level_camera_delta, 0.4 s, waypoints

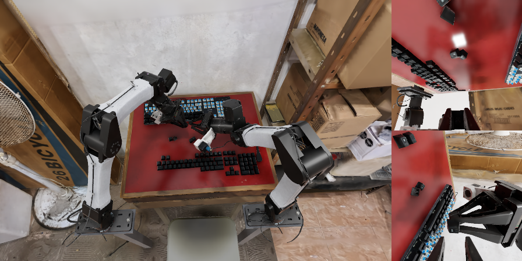R -20 719 493, -90 34 29, -33 -94 9, 26. L -62 731 507, 53 83 -17, 28 2 96, 16. Camera 853, -1 84 54, 100 1 0

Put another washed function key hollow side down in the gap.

R485505506500498499501 L501496500501499499497
